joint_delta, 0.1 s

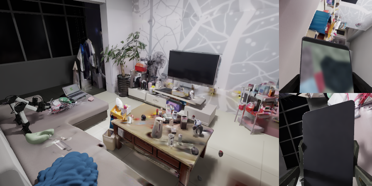R joints 15 86 41 34 -51 96, 348 28 227, 40 91 -12, -28 -1 -96, 93. L joints -7 84 39 31 41 -93, 386 40 213, 65 -74 -19, 29 1 96, 81. Camera -313 -2601 1367, 71 59 -39, 64 -77 0

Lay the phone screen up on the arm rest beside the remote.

R496500495502499501501 L503497503491498505459
